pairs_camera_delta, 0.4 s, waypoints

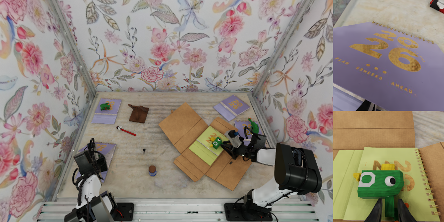R 317 187 941, -63 -12 77, 69 -54 48, 21. L -351 258 879, -19 -4 98, 96 -20 18, 35. Camera 878, 1 -64 -77

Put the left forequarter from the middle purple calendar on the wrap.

R: grip=-1 | L: position x=-9 y=-27 z=-100 rotation rx=+1.5 ry=-0.6 rz=+2.1 grip=-35
